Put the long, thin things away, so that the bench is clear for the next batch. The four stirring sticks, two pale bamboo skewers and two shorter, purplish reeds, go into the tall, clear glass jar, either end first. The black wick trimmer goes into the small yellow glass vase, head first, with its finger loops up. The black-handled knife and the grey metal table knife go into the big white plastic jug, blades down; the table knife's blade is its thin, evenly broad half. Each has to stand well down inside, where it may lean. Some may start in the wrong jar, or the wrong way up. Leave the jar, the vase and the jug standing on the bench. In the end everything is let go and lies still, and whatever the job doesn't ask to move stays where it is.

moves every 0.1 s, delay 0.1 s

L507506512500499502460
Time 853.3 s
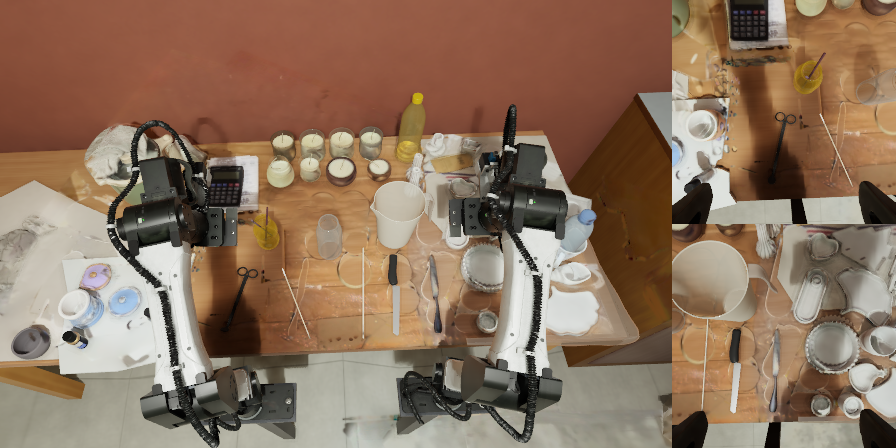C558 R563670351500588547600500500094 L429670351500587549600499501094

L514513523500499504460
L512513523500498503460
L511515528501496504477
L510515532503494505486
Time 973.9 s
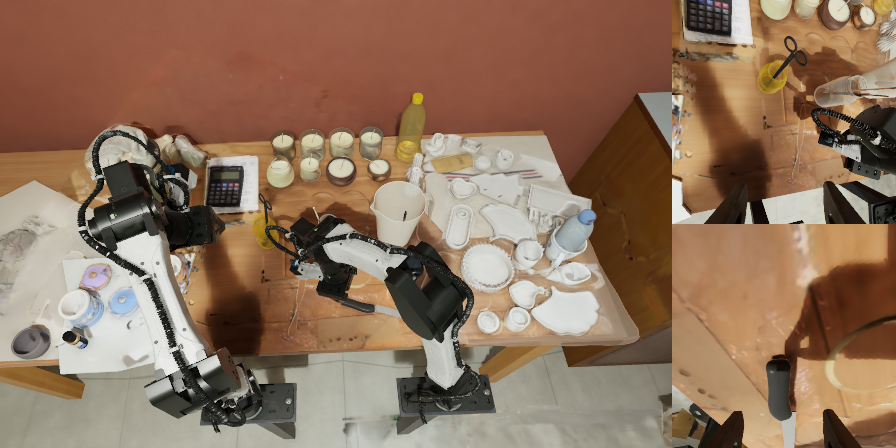C558 R499732342515599497531498595049 L430670351526583550595470501049

R517506492497500488500
R516507492497500489500
R514506492497500490500
R510504494498500493500
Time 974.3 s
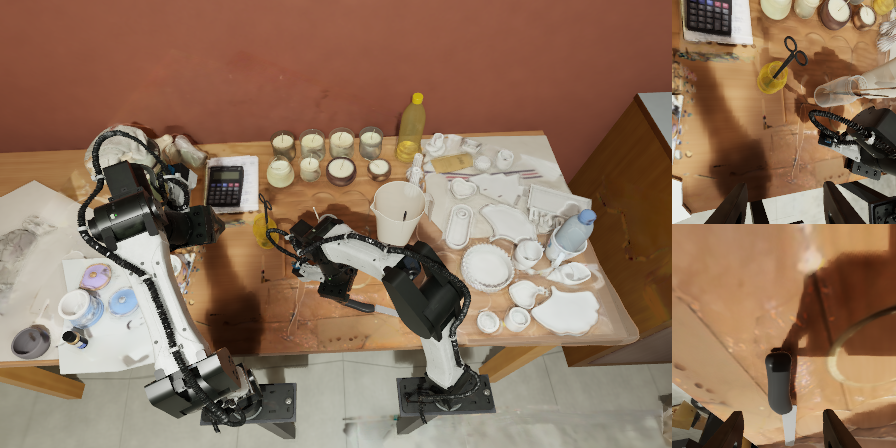C558 R502733341522597495531498595049 L430670351526583550595470501049

R507502496498500496500
R504501498
R502501499
hold
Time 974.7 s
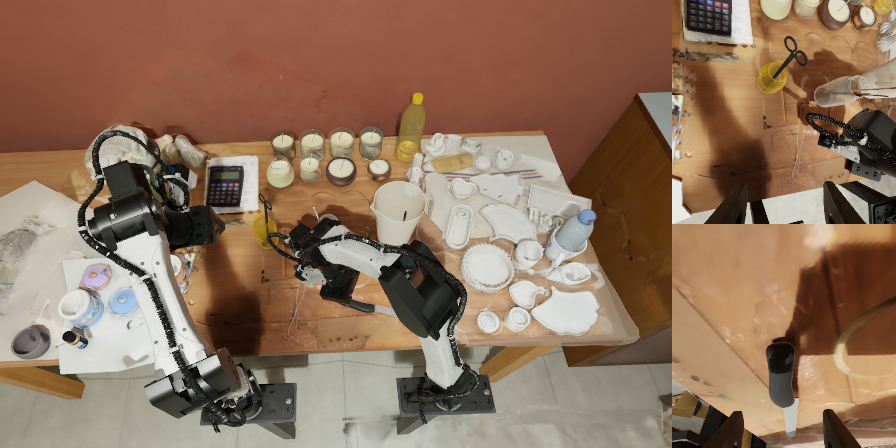C558 R503733340525597494531498595049 L430670351526583550595470501049

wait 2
R500510499
R500517498
R500521498
R497521501
R494518504503499503500
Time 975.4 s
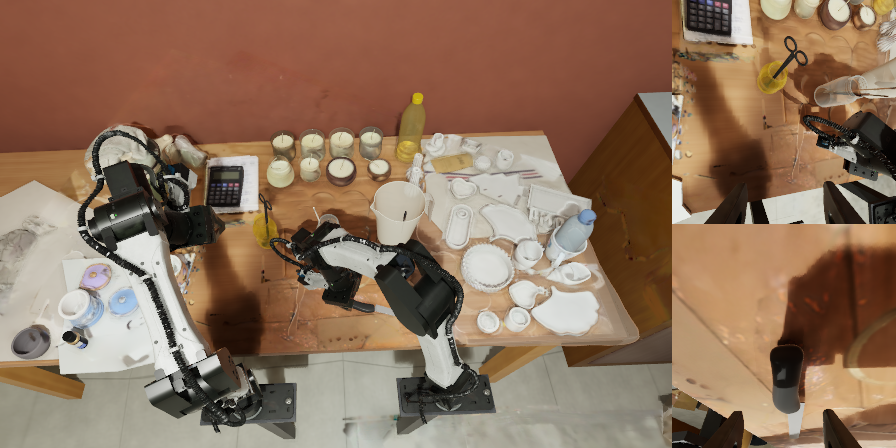C558 R505737338528596491531499595049 L430670351526583550595470501049

R493515505503499503500
R493514505503499503500
R494514504503499503500
R494514503503499502500
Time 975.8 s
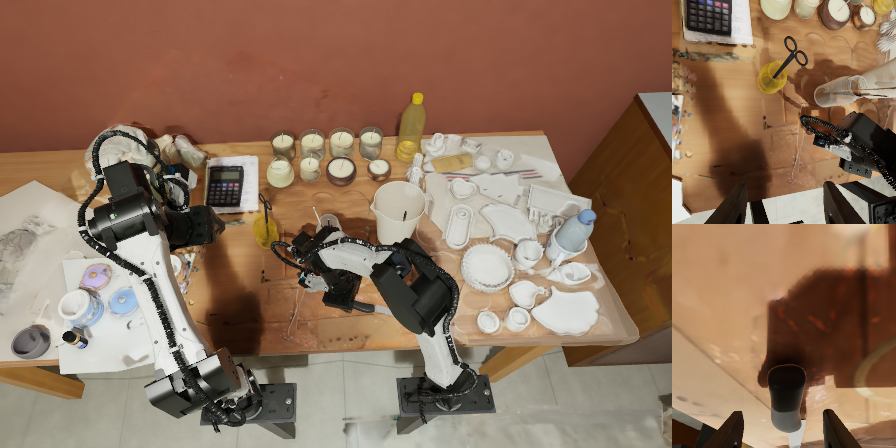C558 R505741338527596492531499595049 L430670351526583550595470501049

R494513503502499502500
R494510504502499502500
R495506504503499503500
R495504503503499503500
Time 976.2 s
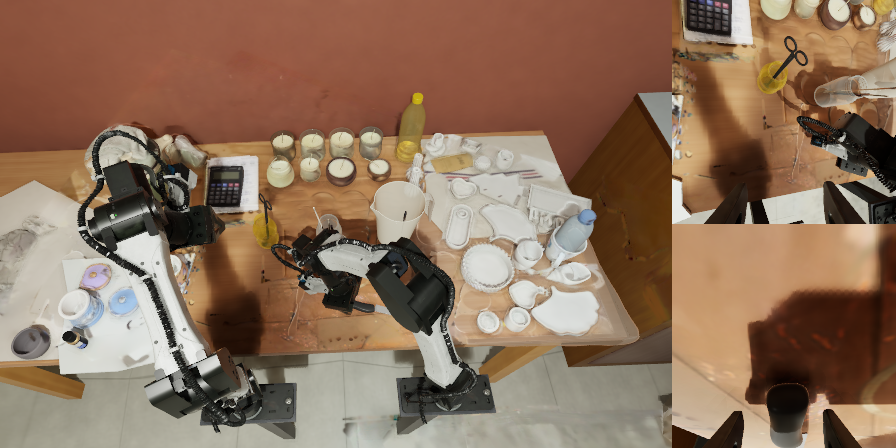C558 R504743338528596492531499595049 L430670351526583550595470501049

R495504503502499502500
R495502504503499503500
R494502504503499503500
R495502503502499502500
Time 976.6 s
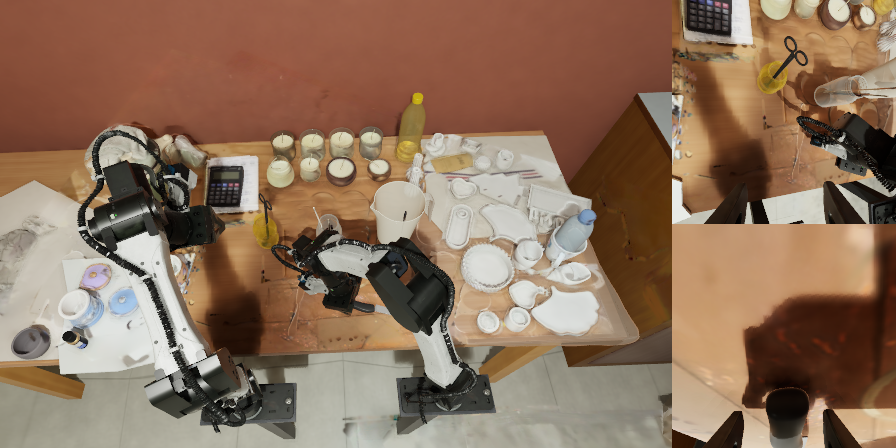C558 R504744339527596493531498595049 L430670351526583550595470501049

R496500502
R498500501
hold
hold
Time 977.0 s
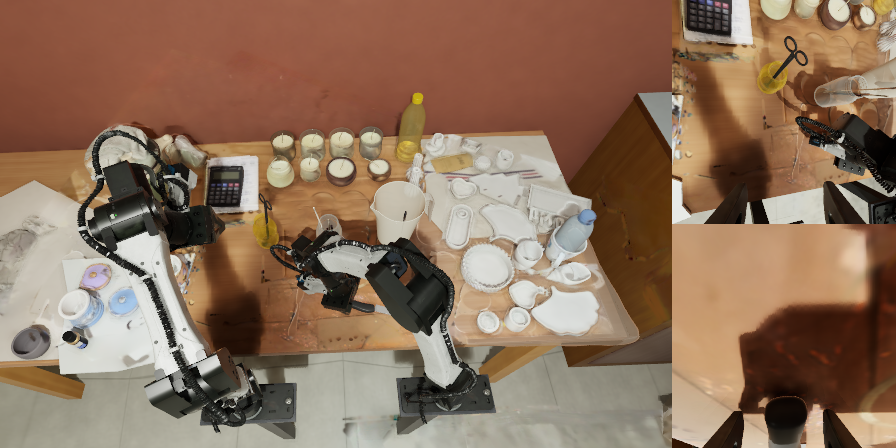C558 R503744339526596494530498595049 L430670351526583550595470501049

hold
hold
R500499500500500500460
R500499500500500500460
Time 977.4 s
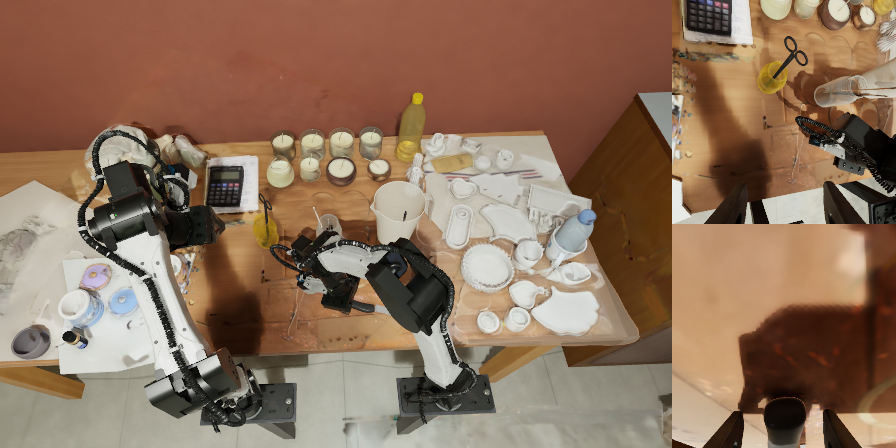C558 R503744339526596494530498595027 L430670351526583550595470501049

R500499500500500500469
R500499500500500500478
R500499500500500500478
R500499500500500500478
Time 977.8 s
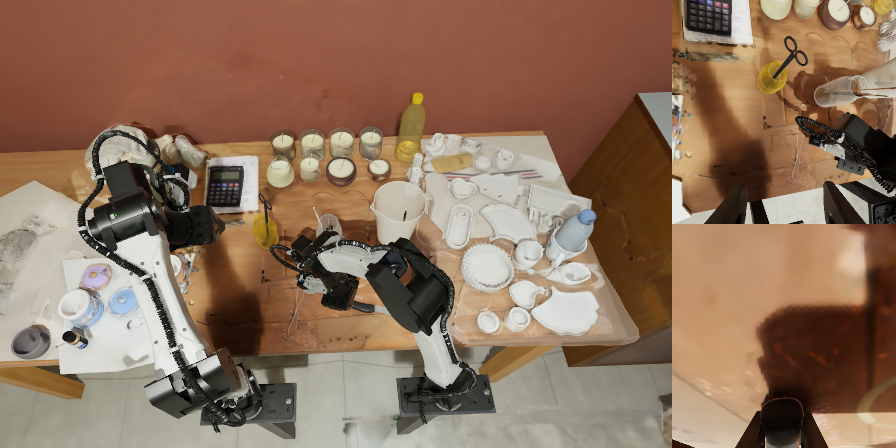C558 R503744339526596494530498595022 L430670351526583550595470501049

R500487500
R500474500
R505452499502502507490
R509432500505504514490
R512421504506507521490
R517424507504508523490
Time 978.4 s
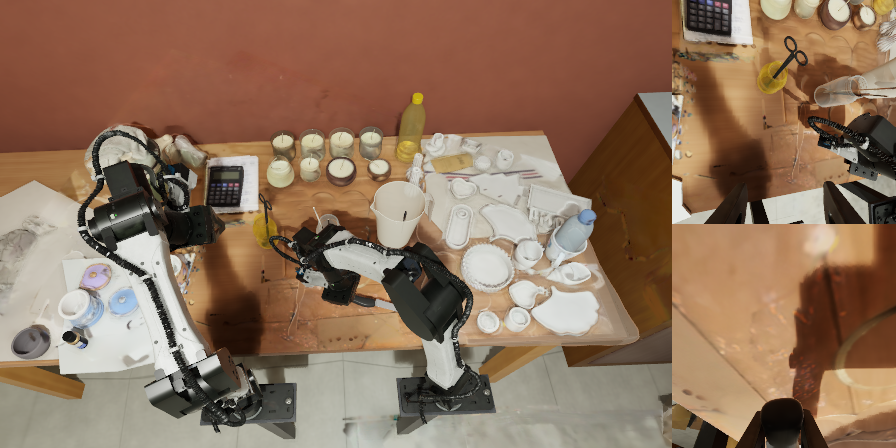C558 R505725342512599503535493593022 L430670351526583550595470501049

R516438510501508523490
R510444513501507524490
R502445519502507526490
R498443524503508528490
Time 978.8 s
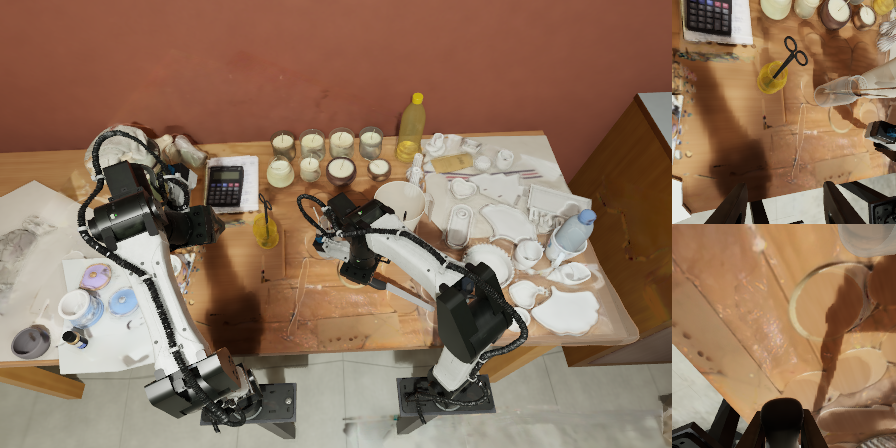C558 R511712347494600505545498589022 L430670351526583550595470501049

R496442530504508529490
R495442534504508529490
R494442535505508529490
R493445537504509530490
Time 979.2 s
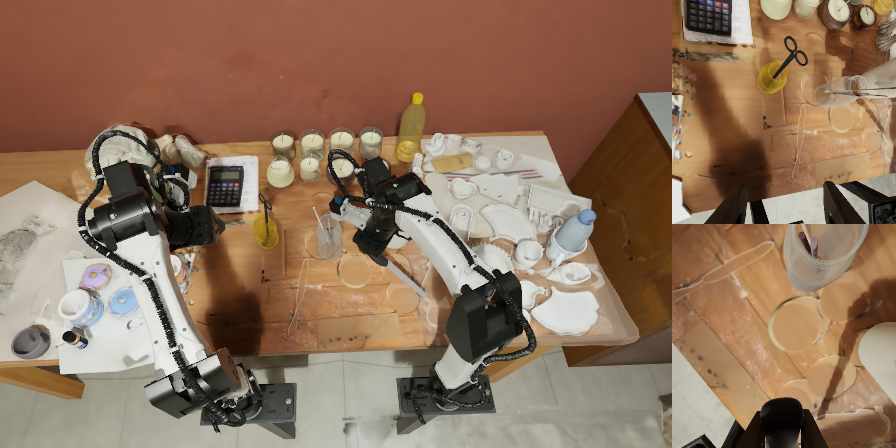C558 R513697359472595514556505582022 L430670351526583550595470501049

R493452536503509529490
R493456537502509529490
R494456535503510529490
R495454534505511530490
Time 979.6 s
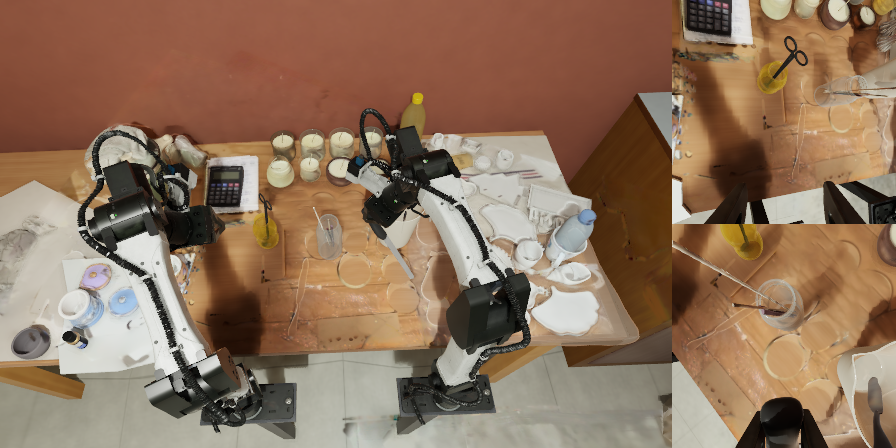C558 R515686369453586520563517575022 L430670351526583550595470501049

R497452534507512531490
R499449537509512531490
R503444537512512531490
R506440537514512531490
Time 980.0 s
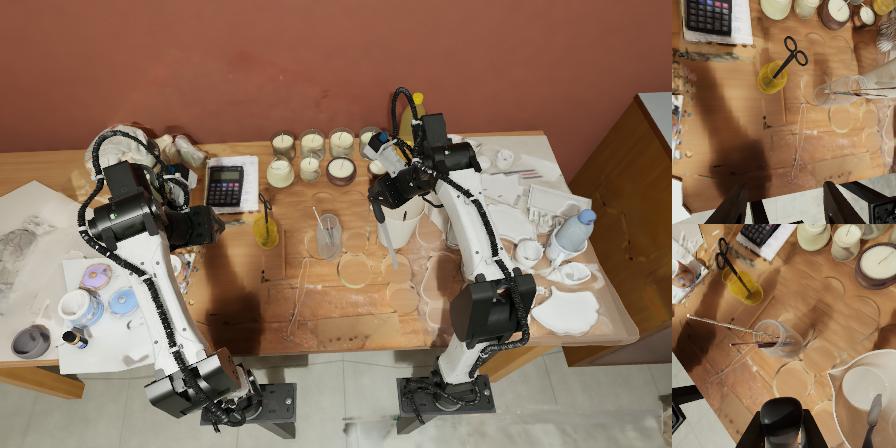C558 R517678377439574530570531565022 L430670351526583550595470501049

R512437534516513530490
R516433530517513530490
R523431525519513528490
R528429523521513526490
